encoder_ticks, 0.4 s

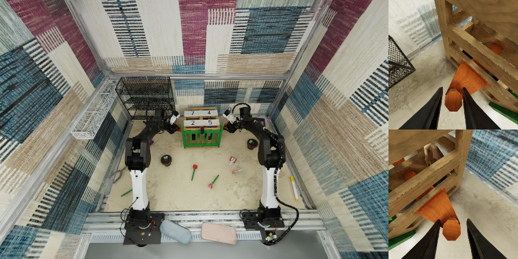R joints 4 129 105 -28 -29 -32, 563 -186 93, 49 52 -70, 72 -70 -2, 47. L joints -6 128 104 -27 28 29, 562 172 96, 50 -52 -70, -70 -71 2, 34. Camera -124 30 897, 64 1 -77, -1 -100 -2
2090,3512,3239,1727,1716,1687,47,1981,3508,3233,1741,2368,2378,34

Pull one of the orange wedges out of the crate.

2090,3512,3239,1727,1716,1687,46,1981,3506,3229,1737,2368,2378,26
